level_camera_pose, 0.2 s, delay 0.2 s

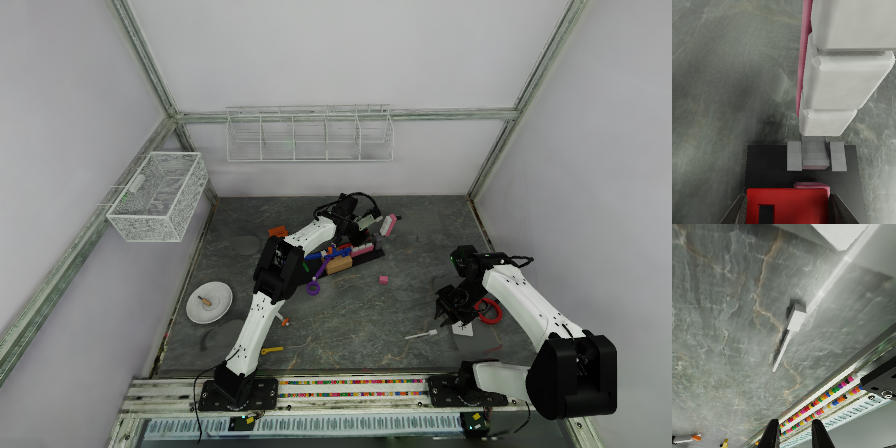R 302 757 277, -27 95 -16, 51 0 -86, 19. L 123 801 609, 65 70 29, 39 3 -92, 48. Camera 871, 1 77 64, 100 -1 0
R575689319473595484551500414019 L531700402565570529539503408048

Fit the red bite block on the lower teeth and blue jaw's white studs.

R575689319473595485551500414019 L530701402565571527538500407036
